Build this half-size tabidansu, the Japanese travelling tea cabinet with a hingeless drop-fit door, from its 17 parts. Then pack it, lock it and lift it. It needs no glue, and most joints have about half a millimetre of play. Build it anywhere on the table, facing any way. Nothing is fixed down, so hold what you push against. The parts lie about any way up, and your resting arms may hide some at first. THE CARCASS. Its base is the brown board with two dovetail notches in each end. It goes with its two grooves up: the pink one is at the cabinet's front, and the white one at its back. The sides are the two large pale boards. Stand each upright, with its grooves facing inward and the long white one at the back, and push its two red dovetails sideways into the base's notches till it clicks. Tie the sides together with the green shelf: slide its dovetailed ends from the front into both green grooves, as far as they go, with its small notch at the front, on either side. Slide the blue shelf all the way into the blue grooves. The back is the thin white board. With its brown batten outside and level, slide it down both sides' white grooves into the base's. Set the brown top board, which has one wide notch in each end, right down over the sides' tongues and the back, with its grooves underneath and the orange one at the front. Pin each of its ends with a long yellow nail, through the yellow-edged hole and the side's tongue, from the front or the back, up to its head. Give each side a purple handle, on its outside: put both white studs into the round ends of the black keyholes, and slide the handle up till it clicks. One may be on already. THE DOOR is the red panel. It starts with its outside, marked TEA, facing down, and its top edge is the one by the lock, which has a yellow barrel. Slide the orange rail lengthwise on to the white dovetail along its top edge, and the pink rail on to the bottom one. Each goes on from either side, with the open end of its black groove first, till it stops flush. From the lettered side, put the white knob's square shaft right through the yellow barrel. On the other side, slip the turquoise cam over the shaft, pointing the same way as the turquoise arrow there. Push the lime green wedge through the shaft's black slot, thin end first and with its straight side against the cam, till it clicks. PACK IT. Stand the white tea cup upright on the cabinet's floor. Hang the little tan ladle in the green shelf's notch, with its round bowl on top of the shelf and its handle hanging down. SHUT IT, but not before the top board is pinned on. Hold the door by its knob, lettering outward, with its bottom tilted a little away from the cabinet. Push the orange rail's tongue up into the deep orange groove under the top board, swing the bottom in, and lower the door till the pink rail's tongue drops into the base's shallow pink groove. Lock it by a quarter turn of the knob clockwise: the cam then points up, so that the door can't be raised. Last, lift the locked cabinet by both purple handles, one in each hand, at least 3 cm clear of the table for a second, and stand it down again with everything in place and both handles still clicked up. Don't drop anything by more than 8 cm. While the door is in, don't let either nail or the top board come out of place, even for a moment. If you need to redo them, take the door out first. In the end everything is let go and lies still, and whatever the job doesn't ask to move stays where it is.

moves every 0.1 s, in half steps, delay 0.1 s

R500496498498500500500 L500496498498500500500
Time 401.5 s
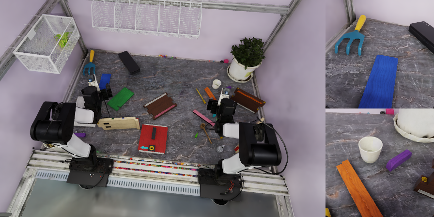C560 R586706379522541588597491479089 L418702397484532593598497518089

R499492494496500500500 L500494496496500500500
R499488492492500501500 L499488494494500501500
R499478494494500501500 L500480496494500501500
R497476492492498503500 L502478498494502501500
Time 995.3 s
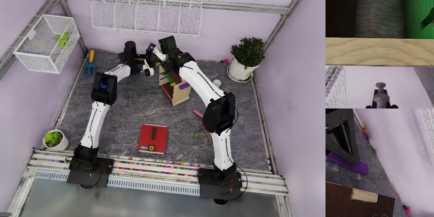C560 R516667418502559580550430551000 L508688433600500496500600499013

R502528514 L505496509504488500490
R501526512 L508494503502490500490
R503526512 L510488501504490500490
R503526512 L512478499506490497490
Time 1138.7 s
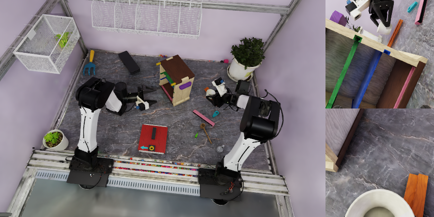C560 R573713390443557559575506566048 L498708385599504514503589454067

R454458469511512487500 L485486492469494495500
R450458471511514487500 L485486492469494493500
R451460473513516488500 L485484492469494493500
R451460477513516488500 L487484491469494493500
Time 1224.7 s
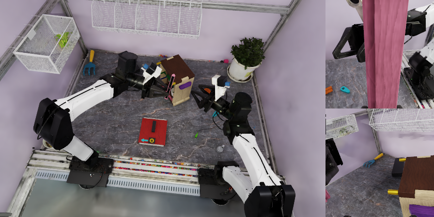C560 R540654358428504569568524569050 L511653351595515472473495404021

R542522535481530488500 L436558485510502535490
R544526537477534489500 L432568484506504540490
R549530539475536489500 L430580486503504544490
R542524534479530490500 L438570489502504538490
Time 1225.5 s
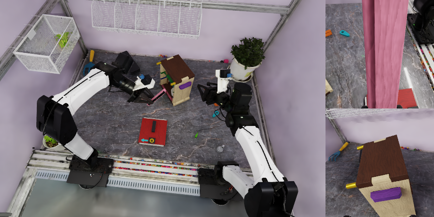C560 R550659368450526583586530542050 L494671352582553477475495403021

R515496524494514497500 L441562511506498538490
R508494521496510496500 L449552512506498532490
R506492513498506498500 L445556514506498534490
R503494508 L441562517508498537490
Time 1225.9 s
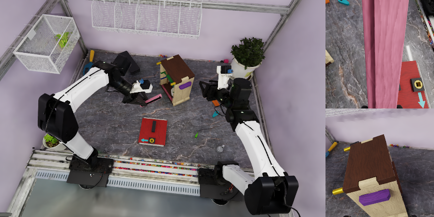C560 R553659372456531585589529535050 L487679355571568481478496403021

R500494504 L451552512505498530490
R500494504 L447558516508496531490
R498492504 L444566518508494535490
R498492504 L451562516505494530490
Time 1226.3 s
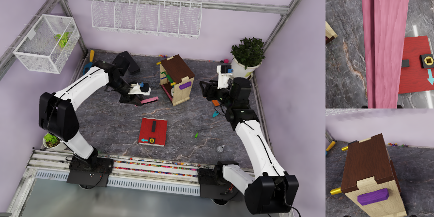C560 R553659372457532585589529534050 L480686359559579487480500402021

R498492504 L447568516506492534490
R498494502 L443572516506490536490
R498494502 L449562512503492530490
R498494502 L445566514504490532490
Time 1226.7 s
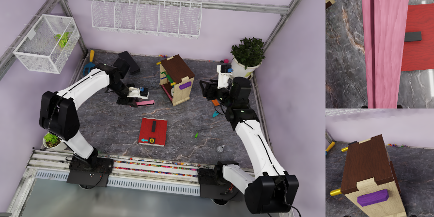C560 R553659372457532585589529534050 L473695362545589494482502402021

R500494502 L441570517504488536490
R500496502 L449562510503490530490
R500496502 L445566510504488534490
L439570511504488536490
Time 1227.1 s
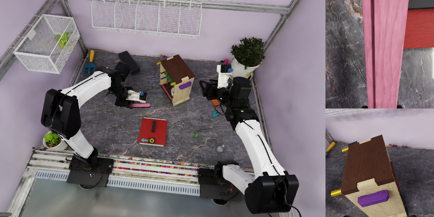C560 R553659372457531585589529534050 L466704365530595499485504401021

L449560508503490530490
L446564506502490532490
L448560506504490532490
L456552501501490526490
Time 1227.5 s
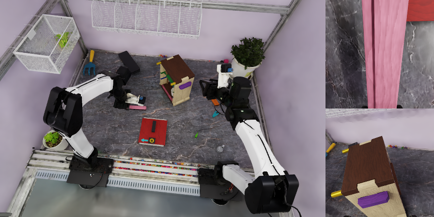C560 R553658372457531585589529534050 L459712368514599504488506401021

L463552492498494522490
L471548489496496517490
L476544485495496513490
L482542480493498509490
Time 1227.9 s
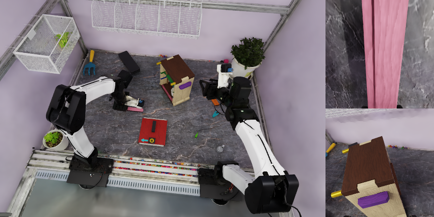C560 R553658372457531585589529534050 L454718369503600506489506401021

L487536477491498505490
L491532477490498501490
L493532475488498499490
L495530472488498499490
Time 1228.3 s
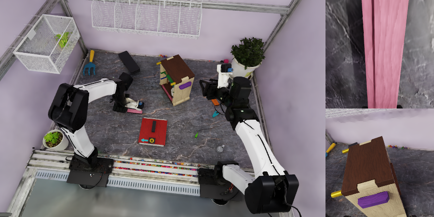C560 R553658372457531585589529534050 L453722369500600506489506401021

L497530470488498499490
L497528470488500499490
L495524472488498499490
L495518474490498499490
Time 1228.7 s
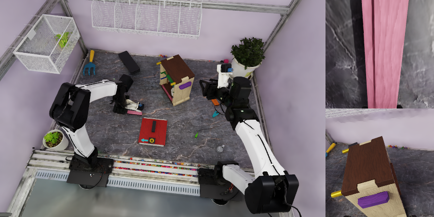C560 R553658372457531585589529534050 L452724368499600504489504401021

L497516476490498497490
L497514474490498497490
L497512474490498497490
L497512474490500499490
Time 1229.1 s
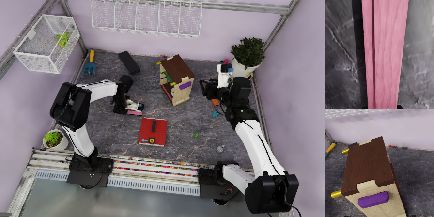C560 R553658372457531585589529534050 L452725368499600504489504401021

L500510478492500497490
L500506484494500497490
L501504490
L502500496
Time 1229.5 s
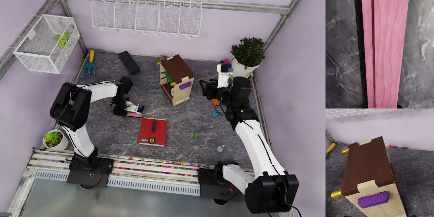C560 R553658372457531585589529534050 L452727365500600501489501401021

hold
hold
hold
hold
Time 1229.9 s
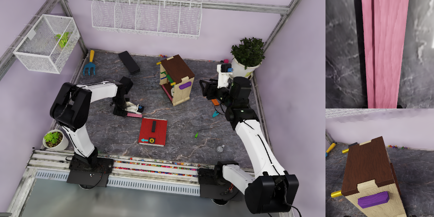C560 R553658372457531585589529534050 L453727365501600500489500401021

L502500502
L504502502
L506502499
L508502501
L508502501
L508502501
L508502501
L510502501
L510502501
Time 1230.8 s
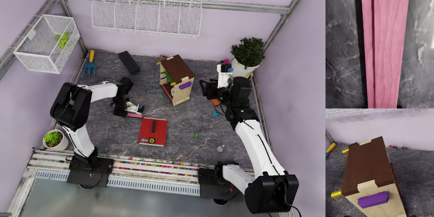C560 R553658372457531585589529534050 L453727365501600500489500401021

L508502501
L506500501
L506500501
L506500501
L504500504
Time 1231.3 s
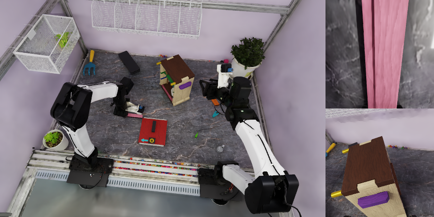C560 R553658372457531585589529534050 L453727364501600500489500401021

L504500504
hold
hold
hold
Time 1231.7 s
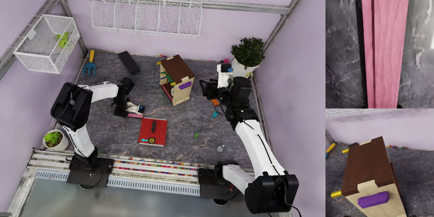C560 R553658372457531585589529534050 L454727364500600500490500401021

hold
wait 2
L502502502500500500508
L504502502
L504502500
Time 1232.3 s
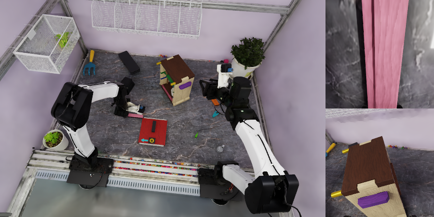C560 R553658372457531585589529534050 L454727364500600500490500401021

L504502500
L504502496
L504502496
L504502496
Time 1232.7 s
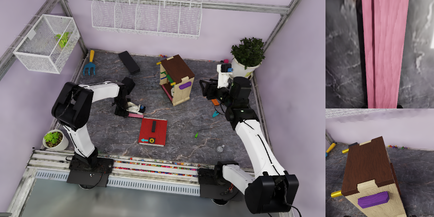C560 R553658372457531585589529534050 L454727364500600500489500401021

L503502494
L503502494
L503502494
L504502496
